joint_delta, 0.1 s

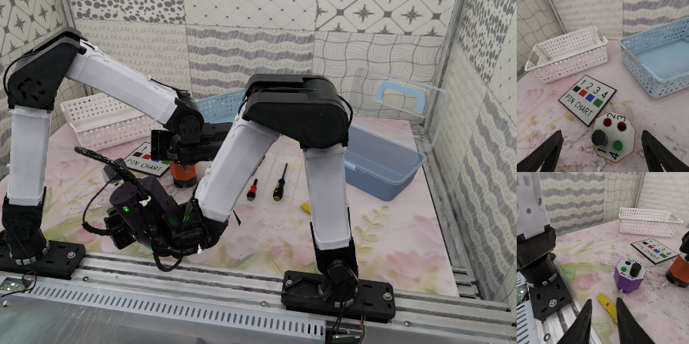R joints 101 100 38 39 47 15, 47 117 128, 60 75 -28, 79 -62 2, 28. L joints -63 110 72 -55 -66 -82, 288 81 130, 79 43 -43, 40 -90 -18, 85. Camera -486 -237 638, 80 13 -59, 16 -99 0

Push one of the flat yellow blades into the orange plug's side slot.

R500500500500500500501 L514474542506578683501
